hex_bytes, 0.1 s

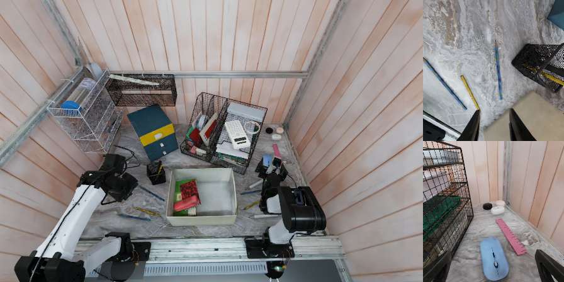R 307 764 483, 33 10 94, 94 5 -34, 97. L -348 738 330, 4 95 29, 57 -26 78, 34. Camera 886, 0 77 63, 100 0 0

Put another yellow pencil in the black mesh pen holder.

8008008008008008000008277A486F88E76972AA6F
